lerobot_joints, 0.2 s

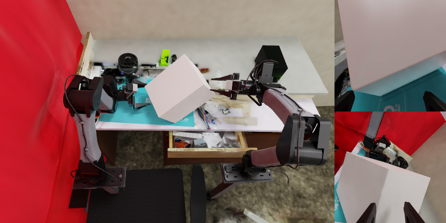R joints -6 77 48 -16 -79 -83, 294 -168 229, 23 97 -12, 78 -11 61, 38. L joints -6 124 47 64 81 29, 359 110 81, 4 -100 -5, -96 -2 -27, 92. Camera -191 45 861, 50 -3 -86, -4 -100 1
{"right_j1.pos": -5.9, "right_j2.pos": 76.5, "right_j3.pos": 47.9, "right_j4.pos": -16.0, "right_j5.pos": -78.9, "right_j6.pos": -83.2, "right_grip.pos": 41, "left_j1.pos": -5.9, "left_j2.pos": 123.7, "left_j3.pos": 47.4, "left_j4.pos": 64.0, "left_j5.pos": 81.4, "left_j6.pos": 28.5, "left_grip.pos": 100}

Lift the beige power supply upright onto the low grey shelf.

{"right_j1.pos": -4.2, "right_j2.pos": 76.2, "right_j3.pos": 43.1, "right_j4.pos": -4.5, "right_j5.pos": -77.4, "right_j6.pos": -75.7, "right_grip.pos": 40, "left_j1.pos": -7.6, "left_j2.pos": 122.4, "left_j3.pos": 47.9, "left_j4.pos": 65.5, "left_j5.pos": 80.9, "left_j6.pos": 26.2, "left_grip.pos": 99}
